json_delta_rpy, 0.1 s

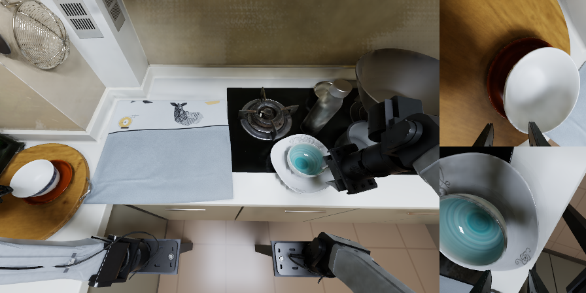R 194 -266 113, 15 7 -99, -95 -25 -16, 36. L 132 573 113, 41 -4 -91, 67 -67 33, 35. Camera 39 10 554, 48 2 -88, 1 -100 -1

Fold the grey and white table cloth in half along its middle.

{"right": {"position": {"x": 0.7, "y": -0.2, "z": 6.3}, "rotation": {"roll": 0.2, "pitch": -0.2, "yaw": -0.2}}, "left": {"position": {"x": 4.1, "y": -8.2, "z": 2.9}, "rotation": {"roll": 0.6, "pitch": 0.0, "yaw": -1.2}, "grip": 0.39}}
